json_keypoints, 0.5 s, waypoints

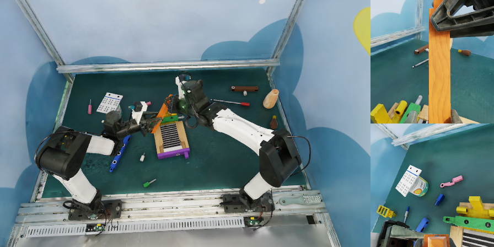R 356 -2 241, 61 62 -50, 33 -77 -56, 20. L 334 52 172, 44 -89 -7, -89 -45 11, 29. Camera -196 -40 946, 54 -3 -84, -5 -100 0
{"right": {"points": [283.1, -75.9, 300.5, 349.4, 13.7, 251.7, 362.3, -16.7, 229.6]}, "left": {"points": [281.2, 159.7, 180.1, 312.5, 41.4, 174.6, 356.1, 63.4, 169.2]}}

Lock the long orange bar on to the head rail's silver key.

{"right": {"points": [247.9, -131.3, 318.9, 334.1, -67.6, 263.5, 341.9, -91.8, 254.3]}, "left": {"points": [310.6, 170.8, 182.3, 344.3, 57.6, 150.0, 386.5, 81.0, 148.0]}}
